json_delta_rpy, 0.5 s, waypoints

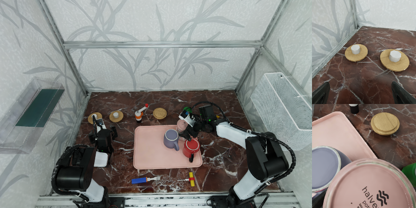R 367 -110 87, 35 60 -72, 85 -53 -2, 95. L 367 365 87, 85 42 -33, 41 -91 -9, 96. Camera -116 57 889, 64 -1 -77, -1 -100 0

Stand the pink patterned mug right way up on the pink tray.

{"right": {"position": {"x": 9.3, "y": -0.1, "z": 4.2}, "rotation": {"roll": -0.1, "pitch": -2.0, "yaw": -1.7}}}
